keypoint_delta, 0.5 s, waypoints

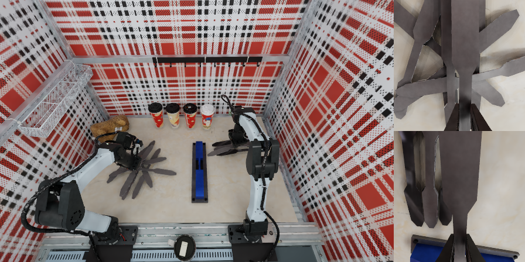R 207 769 539, 0 100 -2, 28 -2 -96, 14. L -316 784 426, 10 96 24, 95 -2 -30, 14. Camera 883, 0 76 64, 100 1 0

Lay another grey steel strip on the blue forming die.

R537520535504499486492499511 L554479502485500512510499502
